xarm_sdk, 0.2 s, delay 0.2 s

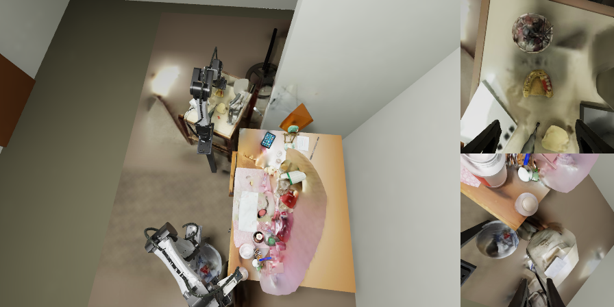R 192 -447 214, 34 -8 -94, 63 -72 29, 21. L 39 692 1, 3 36 -93, 99 -10 -1, 79. Camera 193 -210 1236, -3 33 -94, 100 8 0
right.set_servo_cartesian([192.1, -446.8, 213.7, 163.0, -11.3, 44.9])
right.set_gripper_position(187)
left.set_servo_cartesian([39.2, 691.7, 1.4, -179.4, -21.4, 83.9])
left.set_gripper_position(720)

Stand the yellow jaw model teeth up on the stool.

right.set_gripper_position(184)
left.set_servo_cartesian([39.1, 691.4, 3.3, -179.4, -21.5, 83.9])
